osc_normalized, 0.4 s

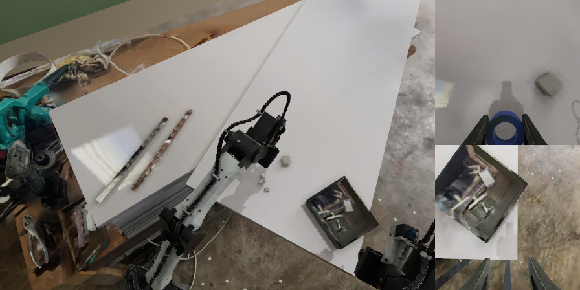R 307 -258 325, 53 -2 -85, -5 -100 -1, 42. L 509 77 276, 55 -16 -82, -29 -96 0, 36. Camera 97 52 970, 46 21 -86, 42 -91 0

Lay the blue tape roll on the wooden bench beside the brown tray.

[0.000, 0.000, 0.000, 0.000, 0.000, 0.000, 0.10, 0.004, 0.003, 0.001, 0.006, 0.001, 0.000, 0.34]
